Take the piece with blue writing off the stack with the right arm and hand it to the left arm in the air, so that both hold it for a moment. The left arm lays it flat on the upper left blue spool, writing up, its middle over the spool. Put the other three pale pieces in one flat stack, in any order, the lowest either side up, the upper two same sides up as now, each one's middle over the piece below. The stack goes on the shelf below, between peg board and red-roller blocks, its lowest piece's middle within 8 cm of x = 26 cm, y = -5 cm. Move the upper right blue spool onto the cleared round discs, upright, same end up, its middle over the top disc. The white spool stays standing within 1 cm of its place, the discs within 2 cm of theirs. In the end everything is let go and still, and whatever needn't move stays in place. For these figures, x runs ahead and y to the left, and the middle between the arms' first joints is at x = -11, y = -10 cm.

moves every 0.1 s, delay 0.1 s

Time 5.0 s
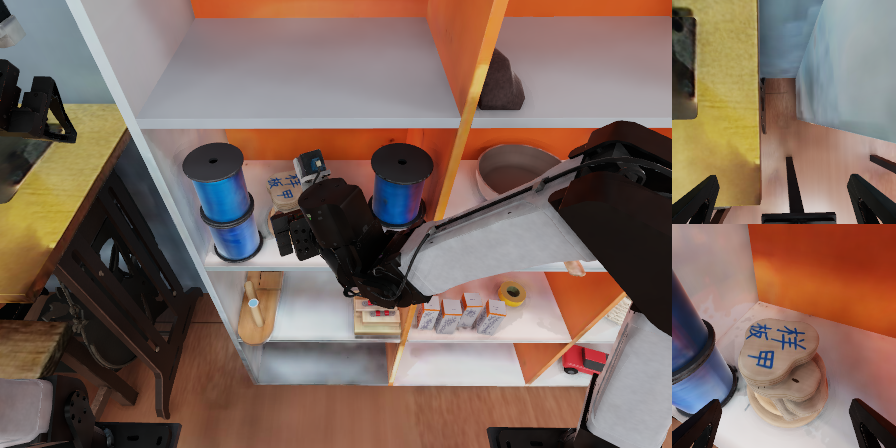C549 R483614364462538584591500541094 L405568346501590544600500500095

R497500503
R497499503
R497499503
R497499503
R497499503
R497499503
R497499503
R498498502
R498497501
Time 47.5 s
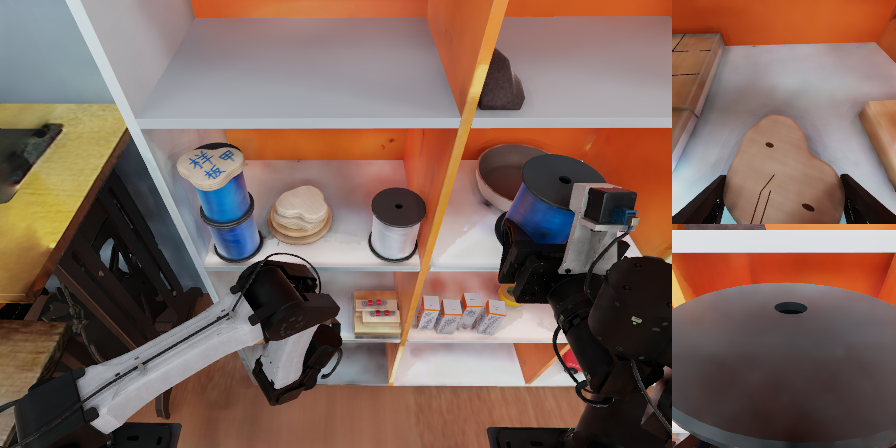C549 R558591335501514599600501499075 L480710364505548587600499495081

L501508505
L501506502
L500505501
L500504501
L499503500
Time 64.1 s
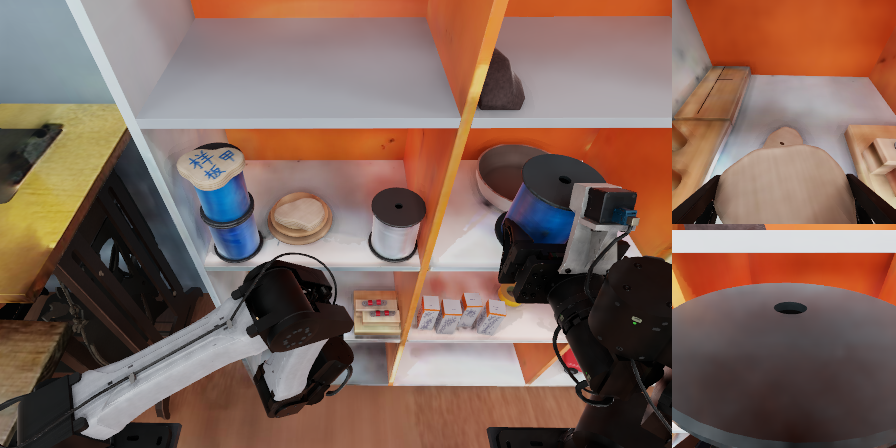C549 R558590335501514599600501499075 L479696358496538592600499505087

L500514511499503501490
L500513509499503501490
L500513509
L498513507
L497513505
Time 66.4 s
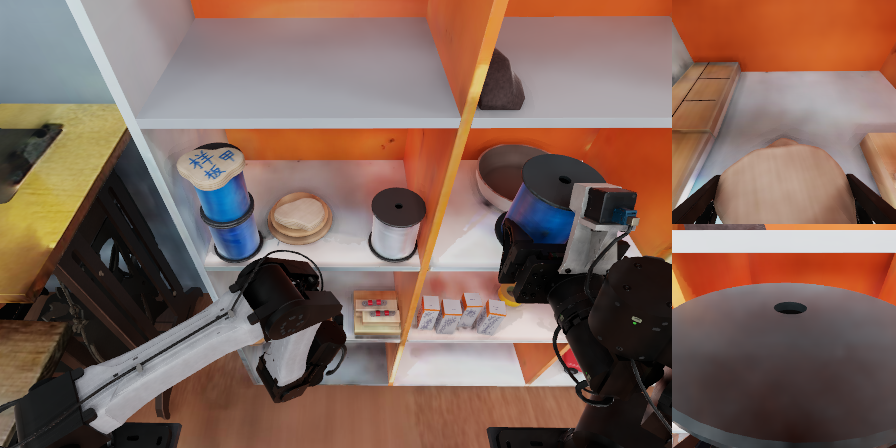C549 R558590335501514599600501499075 L479703366498540592600501502087

hold
L500502501
L499503503
L500507506
L500511509
L501512510
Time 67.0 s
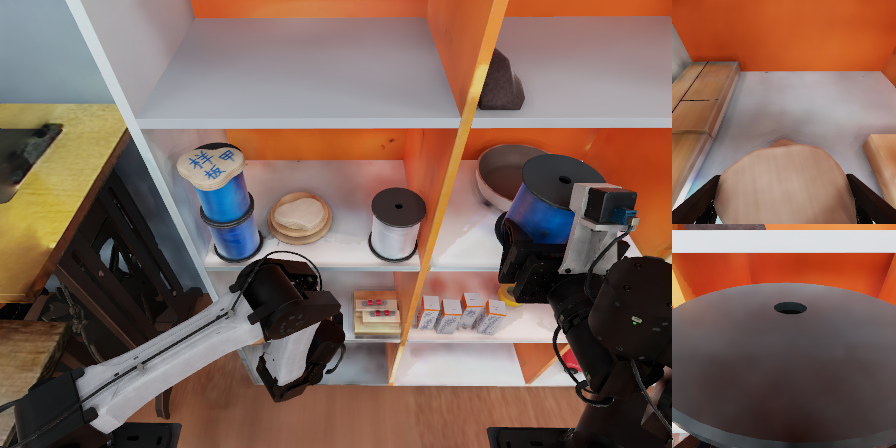C549 R558590335501514599600501499075 L479704368498539592600500502087

L501513509
L501511506
L501509505
L500507502
L500506501
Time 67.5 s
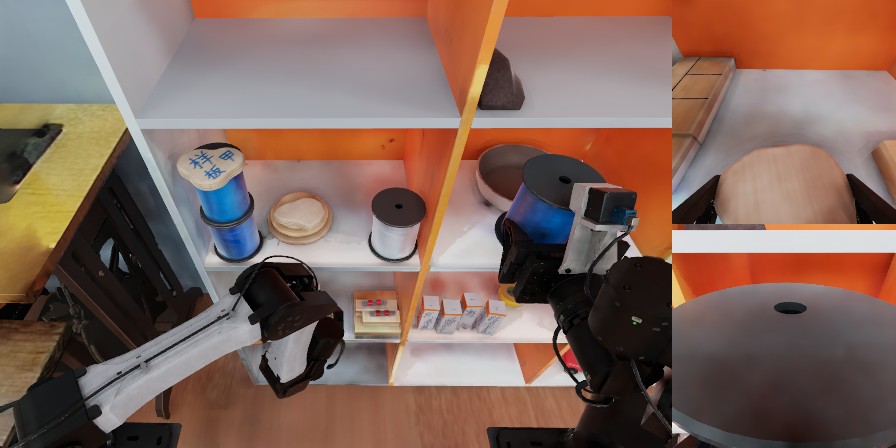C549 R558590335501514599600501499075 L479708371499539592600499502087

L499505500
L500504499
L499504499499500502514
L499504499499500502509
L499504499499500502508
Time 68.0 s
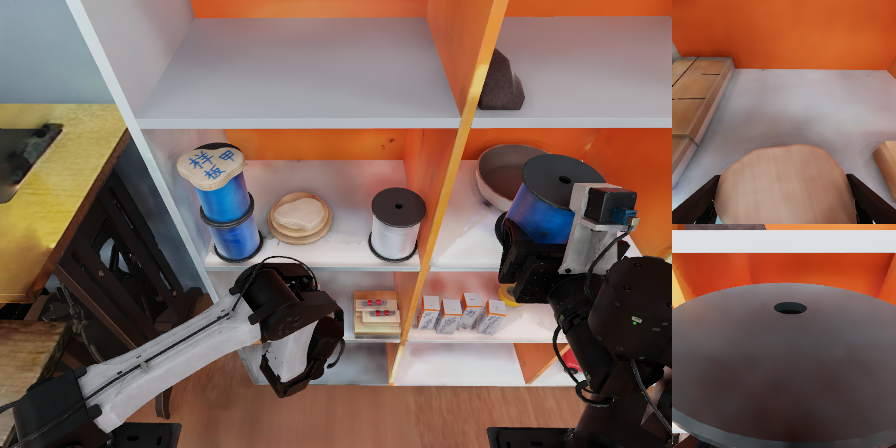C549 R558590335501514599600501499075 L480708372499538592600499502090

L498504498
L498505498
L498504498
L502495498500500500500
L506485499501500499500
L507478493501499498500
L510470490503499496500
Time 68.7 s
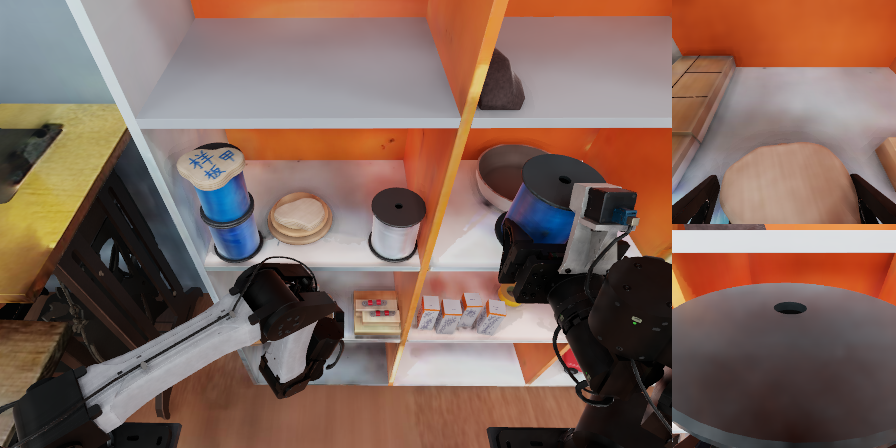C549 R558590335501514599600501499075 L478708371498539592600500502094

L513460483504499494500
L513456476504498494500
L508453466504498495500
L505451459503497495500
L502446455503496496500
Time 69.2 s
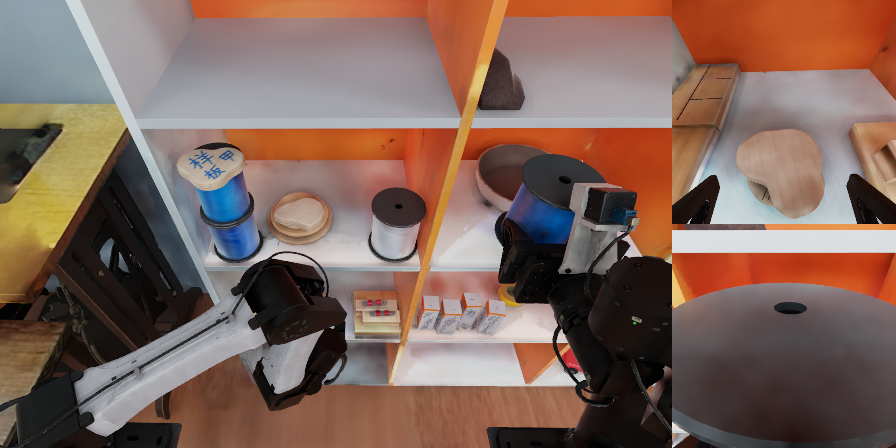C549 R558590335501514599600501499075 L480698360500540592600501499094

L502442454503495495500
L500437461503495496500
L497435467503494497500
L495431478502493498500
L493429485502493500500
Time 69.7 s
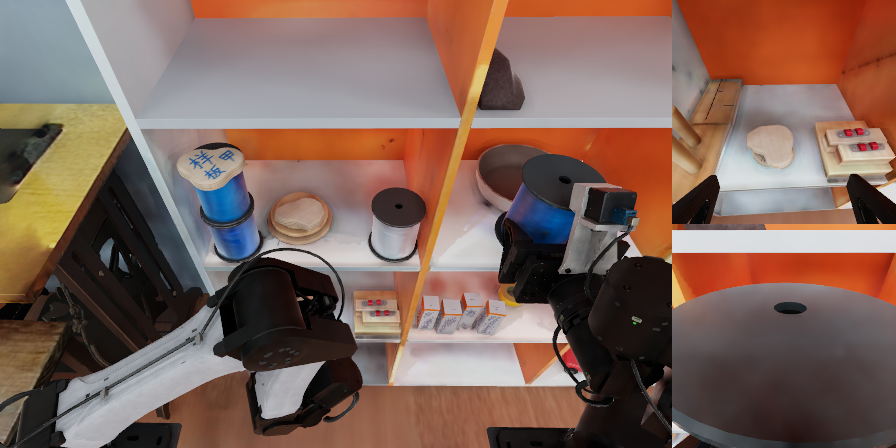C549 R558590335501514599600501499075 L483673341503539592600497498094

L493428491502494501500
L491429493502495503500
L492430495501495505500
L493430497501496506500
L492430503500495507500
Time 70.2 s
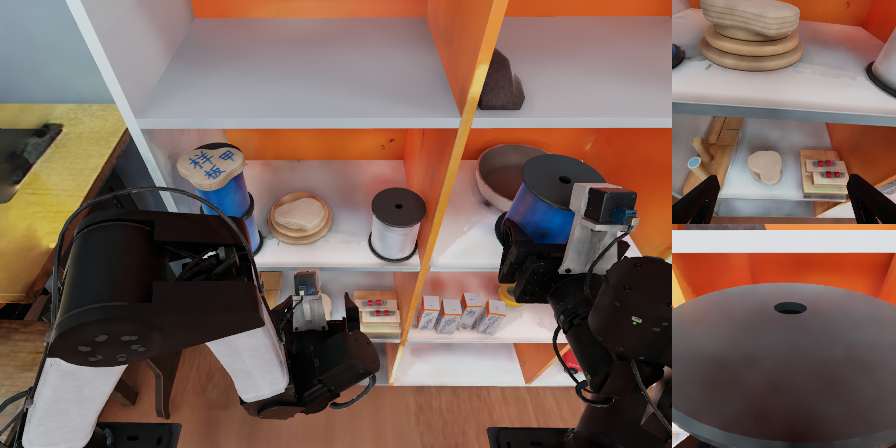C549 R558590335501514599600501499075 L486646341501537593600491503094

L492431507500494507500
L492443511500492508500
L489454514500488508500
L486482518498483511500
L484501520498480512500
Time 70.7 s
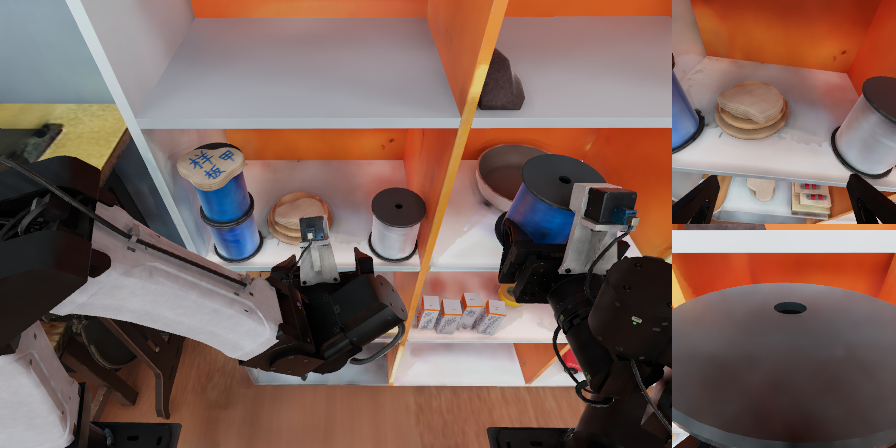C549 R558590335501514599600501499075 L489620346493537592599490512094

L482514523498478511500
L478518521498480510500
L479509517499483507500
L482501514501487504500
L486498511502490503500
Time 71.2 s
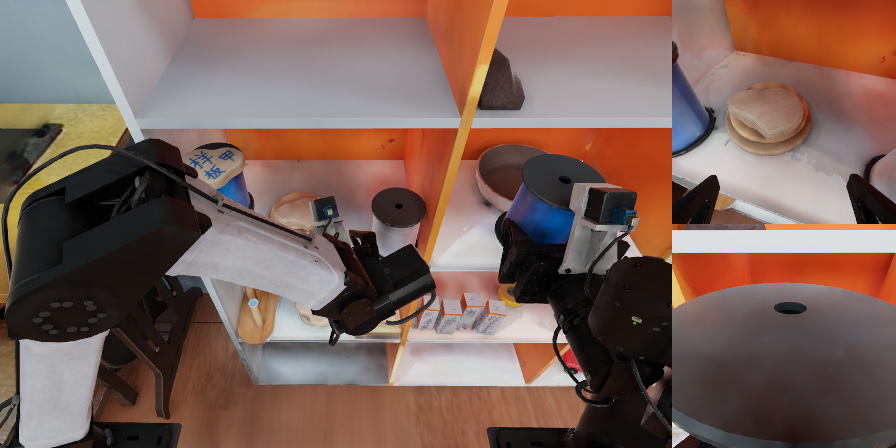C549 R558590335501514599600501499075 L488627355472541587594496533094

L487498509502492504500
L489498508502494504500
L490497508502495504500
L491495505502496504500
L493495505502496504500
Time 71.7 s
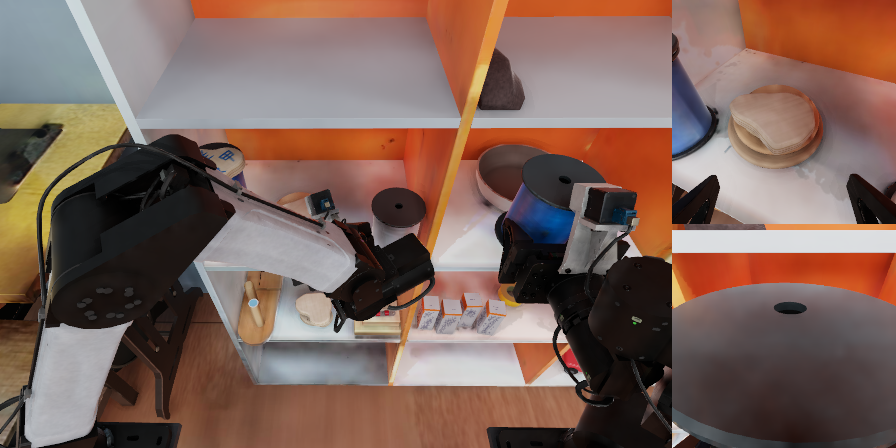C549 R558590335501514599600501499075 L485629359465542584592496540094

L493496505501496504500
L492497507501496504500
L491496505501497505500
L492496502501498505500
L494495499501499504500
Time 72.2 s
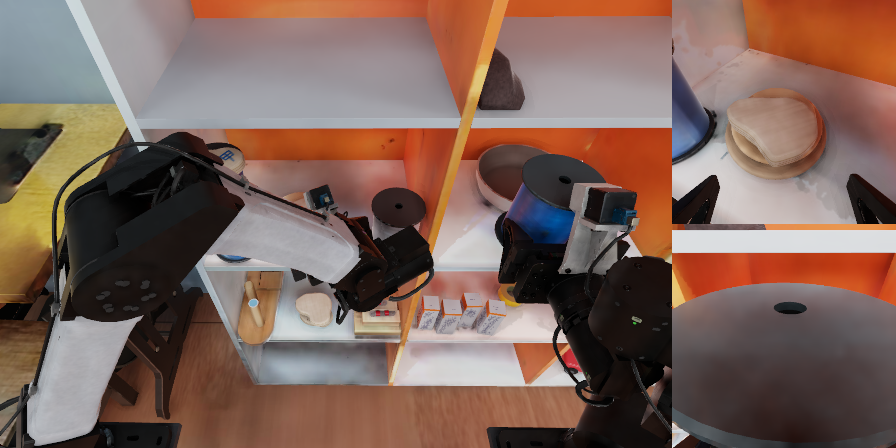C549 R558590335501514599600501499075 L485630362462542583590496543094

L495495499501499504500
L495495499501499504500
L495494499501499504500
L495494499501499504500
L495495498501499504500
L495494499501499504500
L495495499501499504500
L495495499501499504500
L495494499501499504500
L495494499501499504500
L495495499501499504500
L495494499501499504500
L495495499501499504500
L495494499501499504500
L495494499501499504500
L495495499501499504500
L495495499501499504500
L495494499501499504500
L495494499501499504500
L495494499501499504500
L495495499501499504500
L495495499501499504500
L496495499502499504500
L496495499502499504500
L496495499502499503500
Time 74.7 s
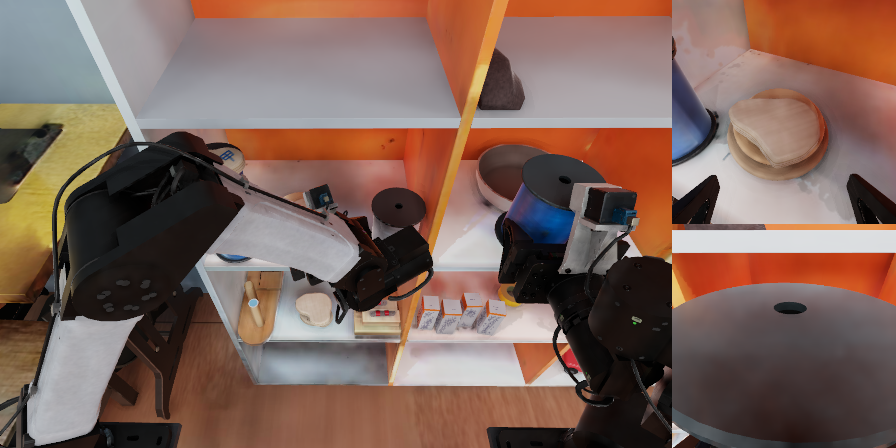C549 R558590335501514599600501499075 L484630362462542582590497543094

L496495499502499503500
L496495499502499503500
L493493502502499505500
L489490505503499506500
L486491514503499505500
L484492521502499504500
L484494523501500503500
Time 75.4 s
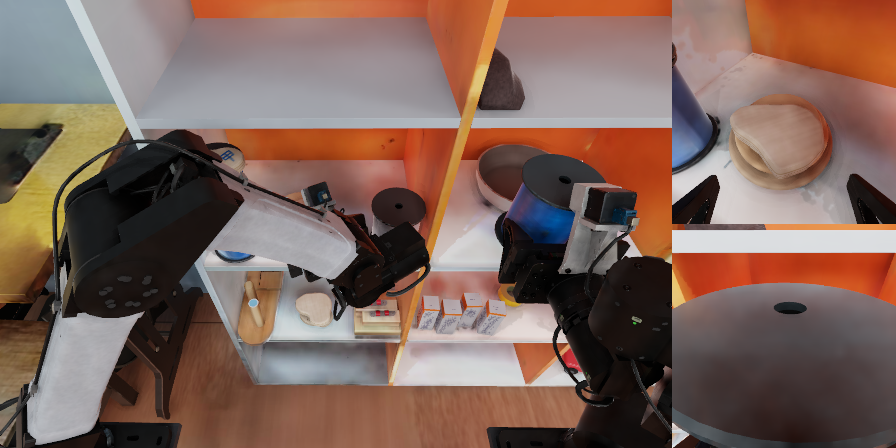C549 R558590335501514599600501499075 L482630364460540582590498545094

L488492522
L494491515
L497490512
L499490511
L497491509
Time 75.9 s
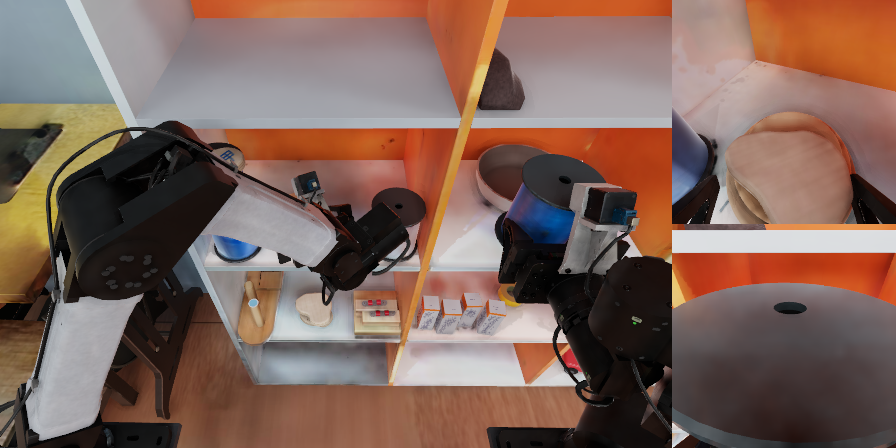C549 R558590335501514599600501499075 L477631372458539582589502545094

L497491508
L497492507
L497492507
L497493506
L497493505
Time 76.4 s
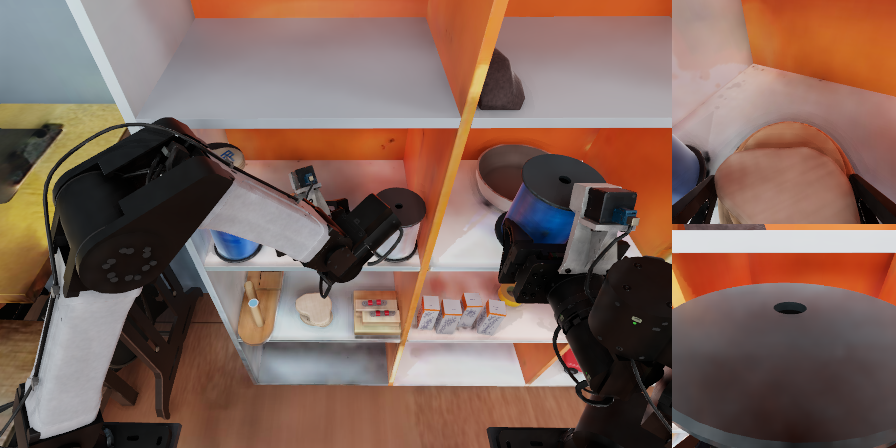C549 R558590335501514599600501499075 L475632375458539582589502545094

L498493504
L498493502
L499493501
L499493500
L499493499
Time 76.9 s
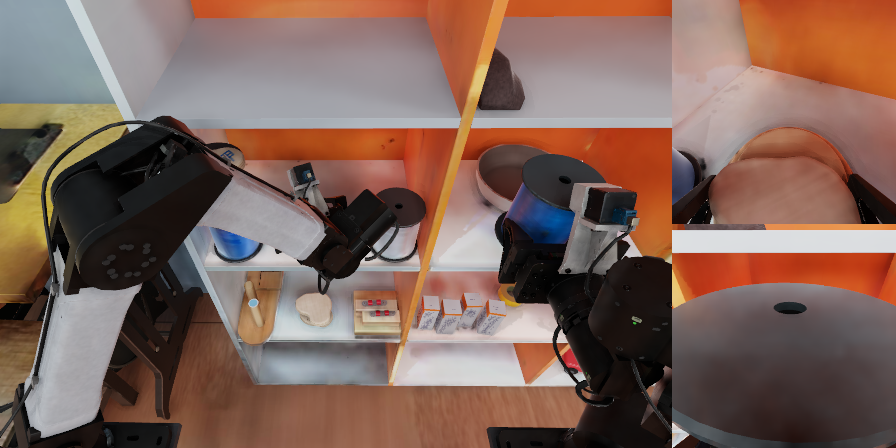C549 R558590335501514599600501499075 L475632377458539582590501545094

L499493499
L499493499
L499493499
L499493499
L499493499
L499493499
L499493499
L499493499
L499493499
L499493499
L500495500
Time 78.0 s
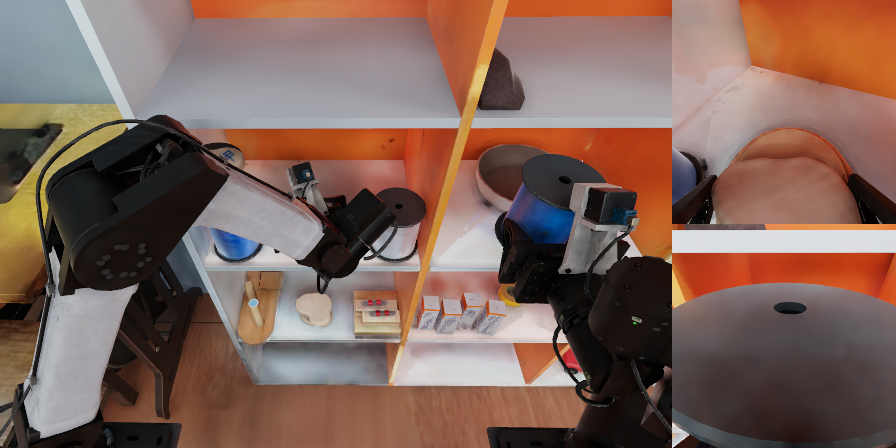C549 R558590335501514599600501499075 L475631377459539582590501544094

hold
hold
hold
L500500500500500500460
L500500500500500500460
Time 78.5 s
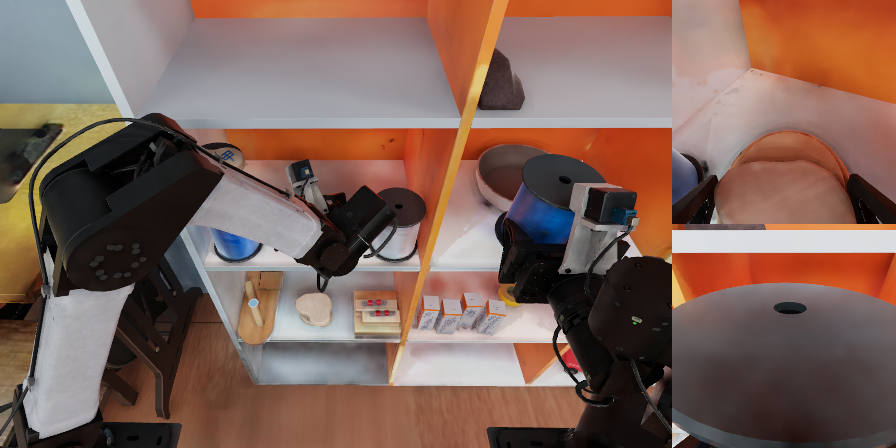C549 R558590335501514599600501499075 L475630377459539583590500544091

L500500500500500500460
L499500500500500500460
L499500500500500500460
L499497499
L499494498
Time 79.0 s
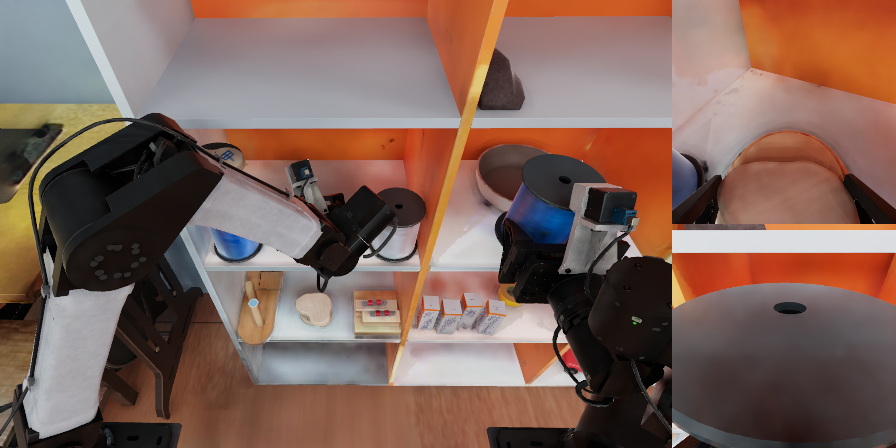C549 R558590335501514599600501499075 L475630377460539583590500544088

L504486493
L508479488502499500490
L513476478503500499490
L516475470504502499490
L515480461504506500490
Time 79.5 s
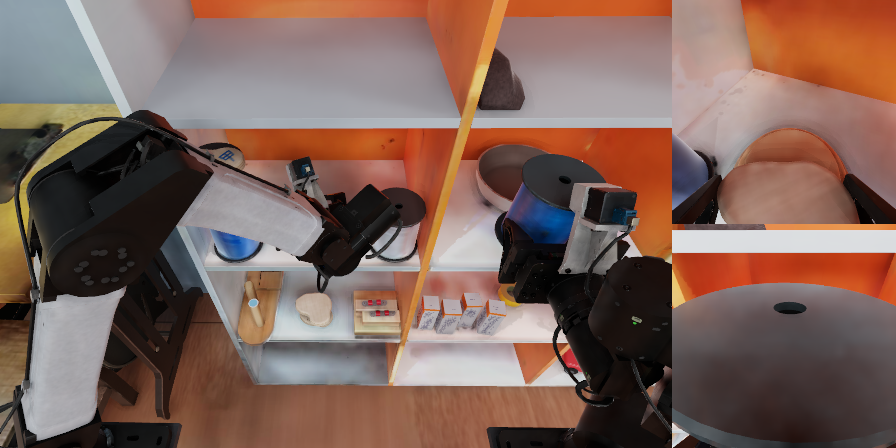C549 R558590335501514599600501499075 L477627373460540582590501543088

L510486457503509501490
L502492468503506502490
L502497470503510501490
L505499469502516500490
L505500463502521500490
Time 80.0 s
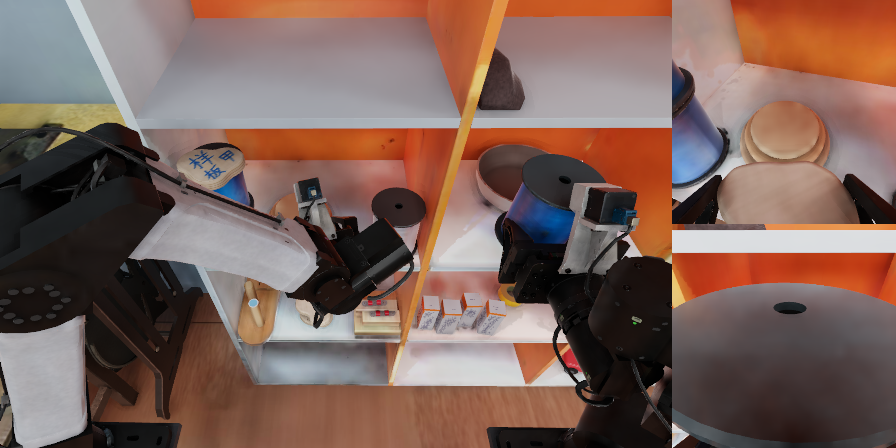C549 R558590335501514599600501499075 L480624358471540587595501531088

L515497462503525498490
L519503467503524496490
L517511471503522496490
L513523480502516497490
L510530486501511497490
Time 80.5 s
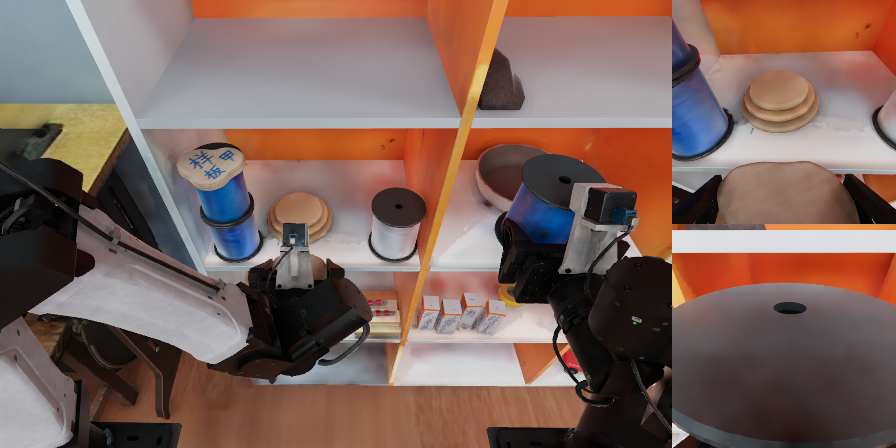C549 R558590335501514599600501499075 L478630343497540591600505501088

L509535490501507497490
L507529492501505498490
L504531493501503498490
L504532496502502496490
L501541495501501497490
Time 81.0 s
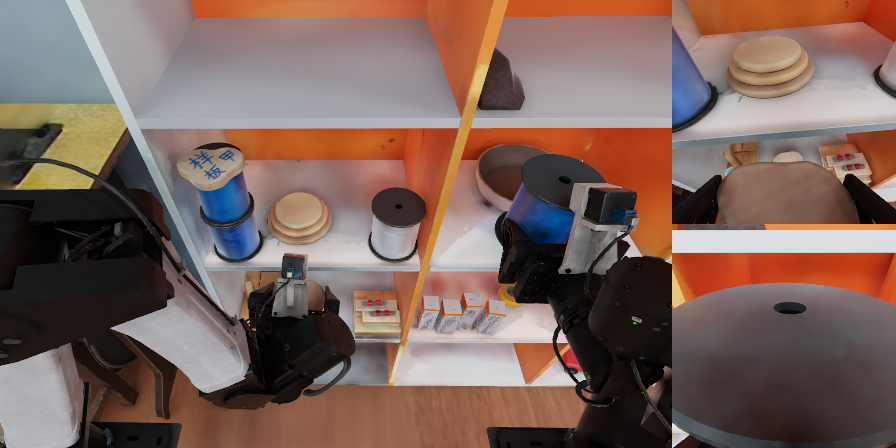C549 R558590335501514599600501499075 L478642340502541591600505496088

L499535495
L503533497502501495490
L507534499502501493490
L506542500502501494490
L508530500502501494490
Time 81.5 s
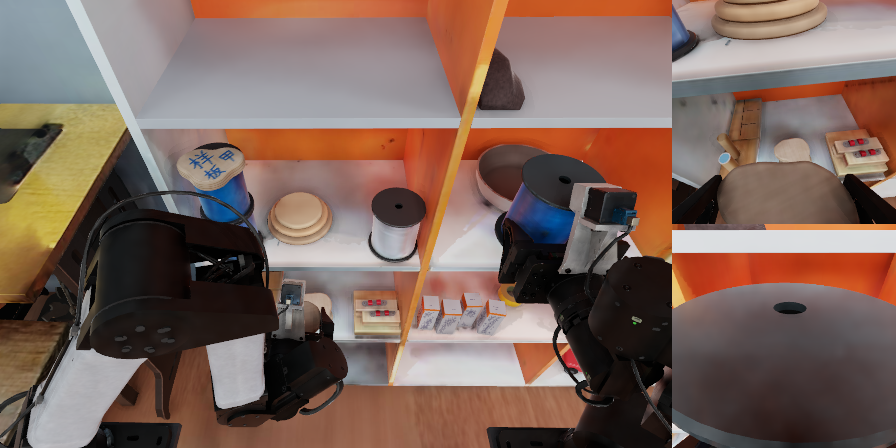C549 R558590335501514599600501499075 L475657339501541591600508495088

L509528503502500493490
L508530506502500494490
L505541507502500496490
L499535505
L500533510
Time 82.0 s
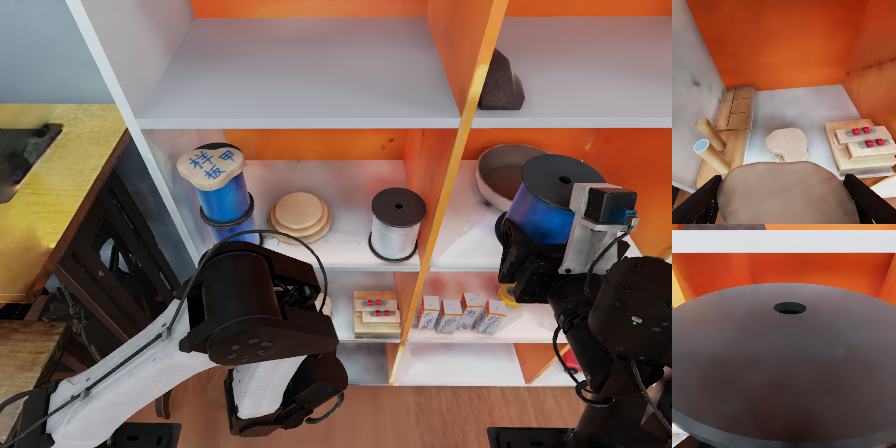C549 R558590335501514599600501499075 L477672340503541591600505495088

L503531514501500496490
L504538518501500497490
L502540522
L502537526
L503531526
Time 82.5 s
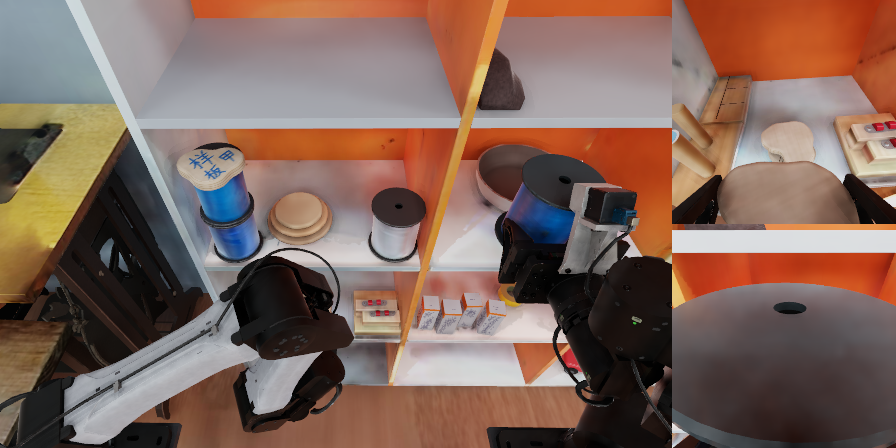C549 R558590335501514599600501499075 L477687349501540592600503497088

L505526528500503498490
L506522525500503498490
L506520523500503499490
L503516514500503500490
L502515510500503500490
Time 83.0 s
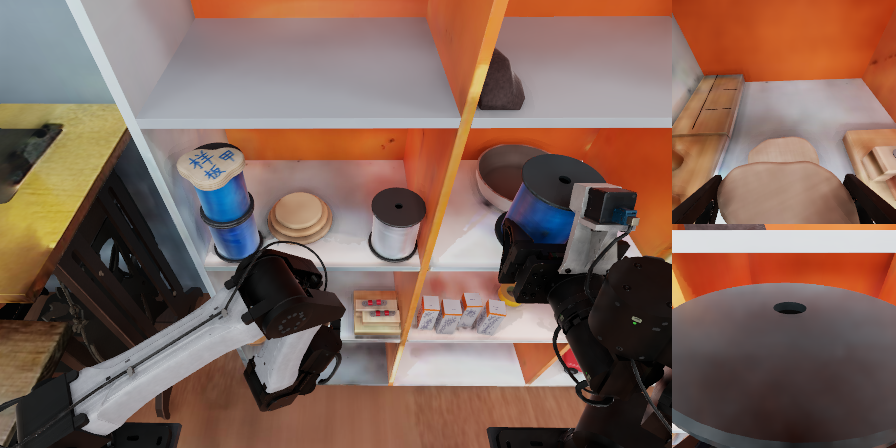C549 R558590335501514599600501499075 L479693360502539592600501498088

L501515507500503500490
L500514508
L499513507
L499512506
L499511503
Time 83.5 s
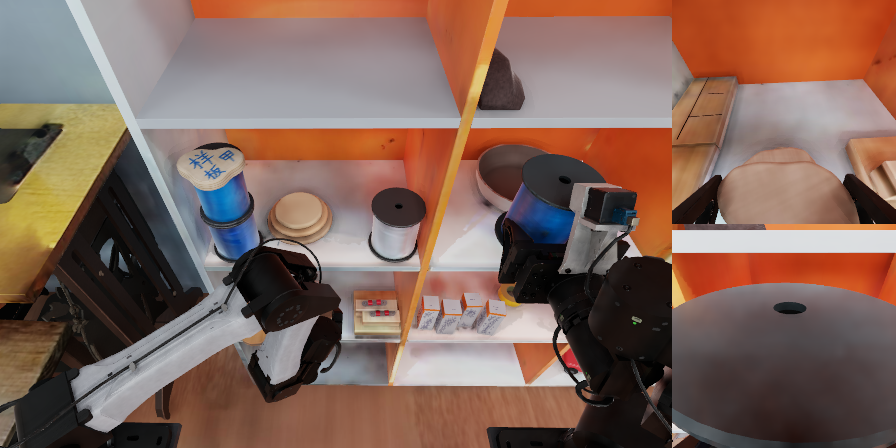C549 R558590335501514599600501499075 L480695366503539592600501496088

L499511502
L498512502
L498513503
L497513501
L497513498
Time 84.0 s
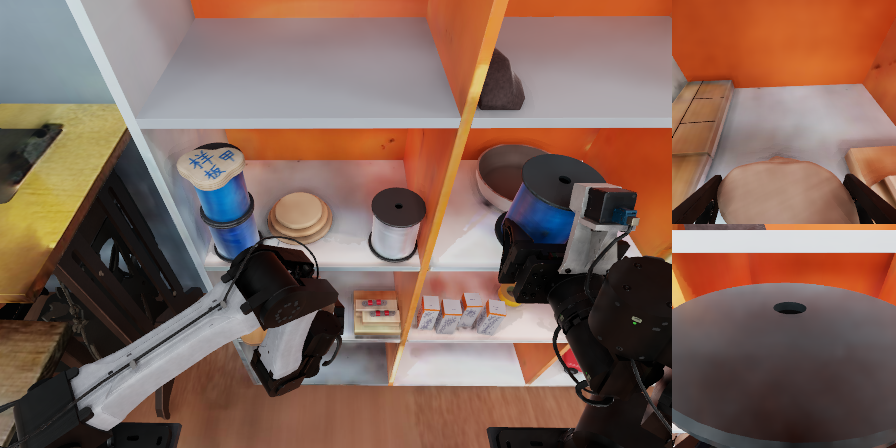C549 R558590335501514599600501499075 L481695368504538592600500496088

L496513495
L496512495
L496512495
L496512495
L496512495
L496512495
L496512495
L496511495
L498506497
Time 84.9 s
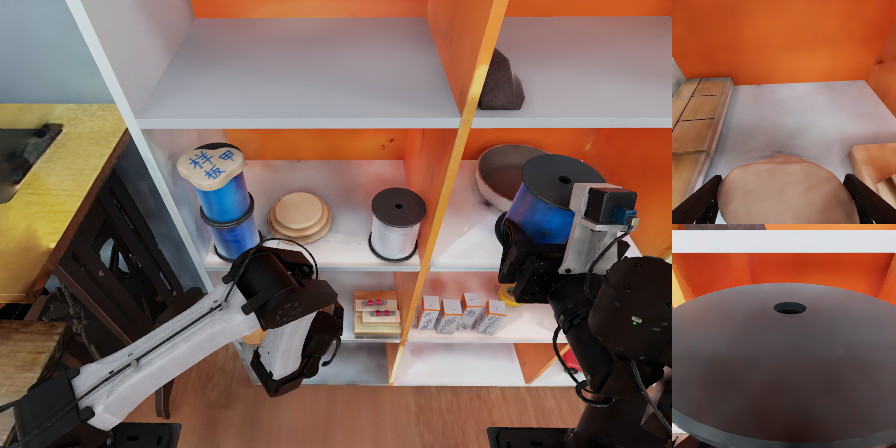C549 R558590335501514599600501499075 L480698368504539592600501495088

hold
L502498501
L502497501
L502498500
L502498500
L501498500
L501498501
L502498501
L501498500
L501498500
L501498500
L501498500
L501498500
L501498500
L501498503
L502499505502500498490
L503503509502500497490
L502507512
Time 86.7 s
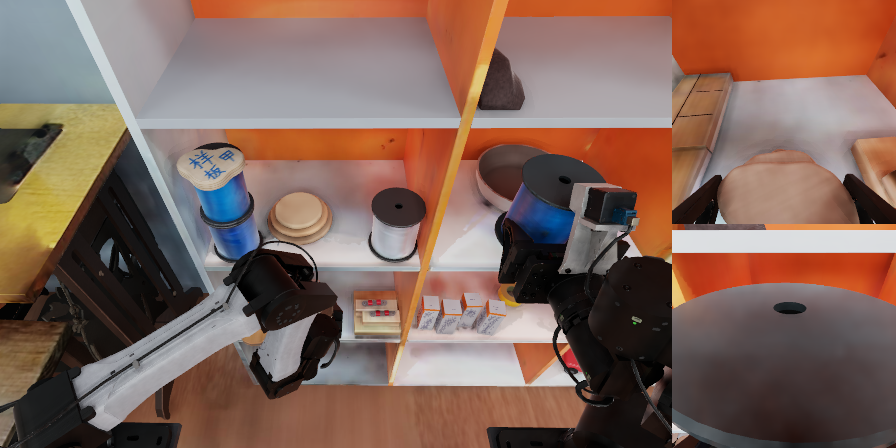C549 R558590335501514599600501499075 L480699369505539592600500495088

L500510512
L500510512
L501509509
L501509507
L500507504
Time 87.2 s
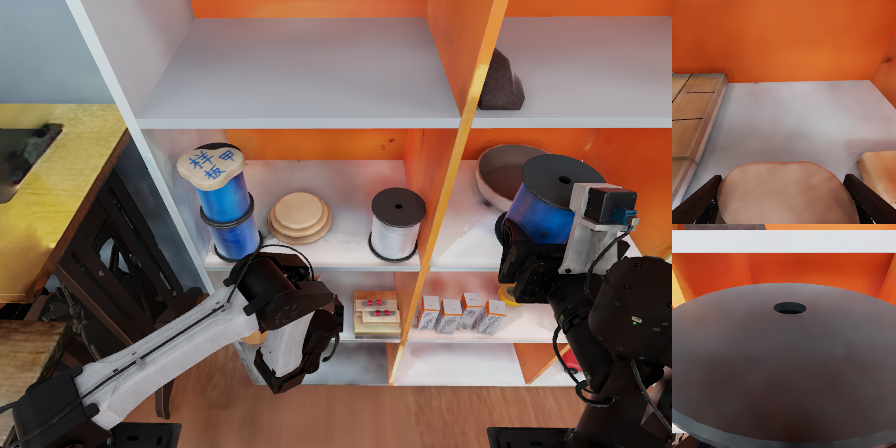C549 R558590335501514599600501499075 L481702373505537593600498495088

L498507502
L498505501
L498505500
L498504500498500501514
L498504500498500501508
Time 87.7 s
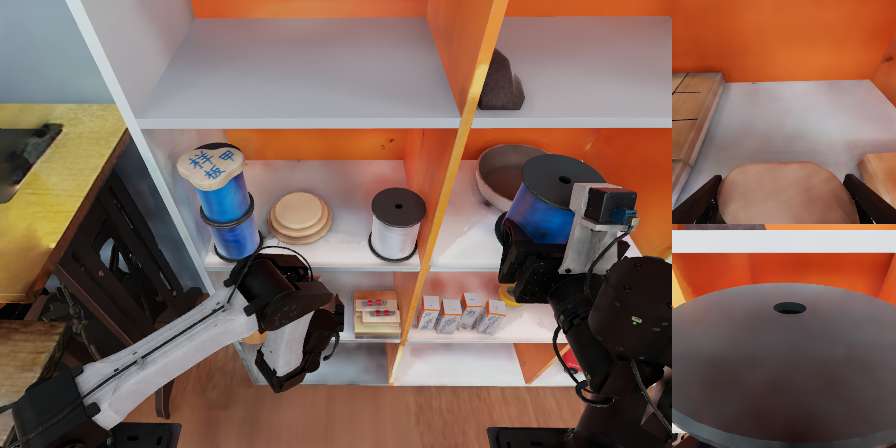C549 R558590335501514599600501499075 L481703374506537593600498495088

L498504500499500501508
L498503500
L498503500
L498504500
L501494500500500500500
L505485501501499498500
L505478495502499497500
L508469492503499495500
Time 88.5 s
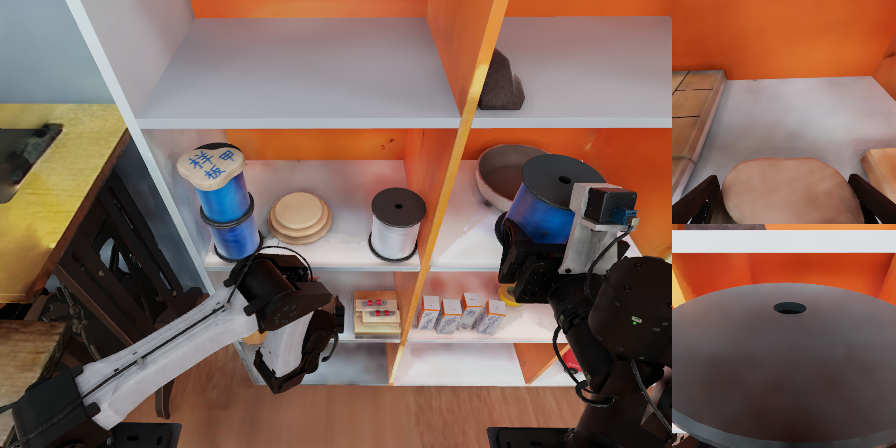C549 R558590335501514599600501499075 L480704373505539592600499495094

L509460485504498494500
L509456478504498494500
R495503500499500500490 L506456472504497494500
R490506501498500499490 L503458470504497494500
R487508502 L501461472504496493500
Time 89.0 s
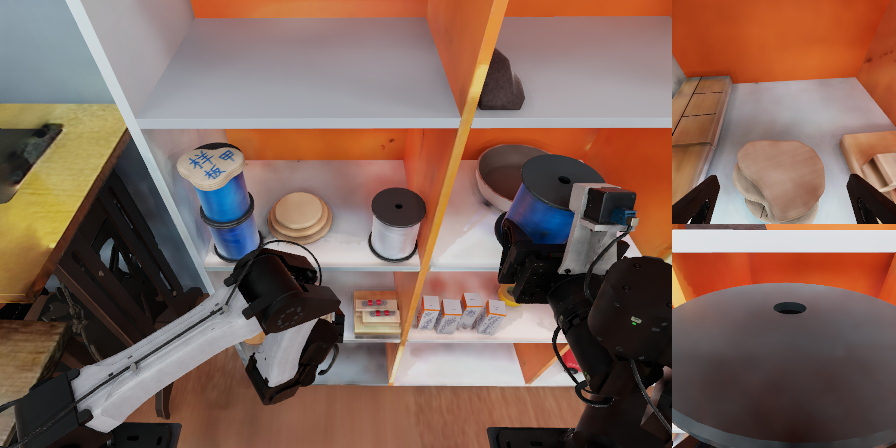C549 R557591335501514599600500499075 L481694362507539592600500493094

R482508503499500500490 L498462473503496494500
R479507503501500502490 L495461473502496495500
R475508503502499503490 L493460472501496497500
R470510503503499503490 L491459474499497497500
R466509503503499504490 L488459477497499498500
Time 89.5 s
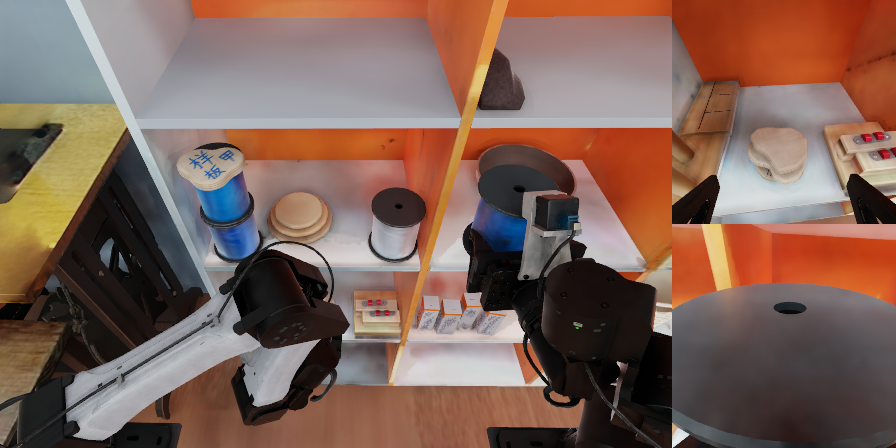C549 R546596335495518598600495506075 L480680348509539592600498491094

R463507504504499505490 L485461479496500499500
R463504504504499507490 L481461484495500500500
R463500505505499509490 L479463487494501500500
R462497505505499511490 L478463488493502500500
R472490504506500512490 L485475491494502500500
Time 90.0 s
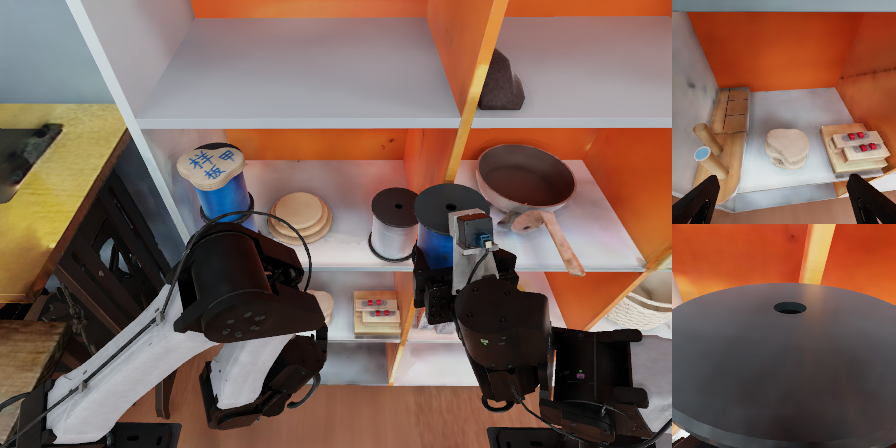C549 R531605336490520597599490512075 L473665342511543589599497490094

R469488504506500512490 L483476492493502501500
R466491504505499511490 L479476492492503503500
R459498505504498508490 L474469490492504503500
R470498503503498507490 L480478492494503504500
R469497503503497507490 L479483492493504505500
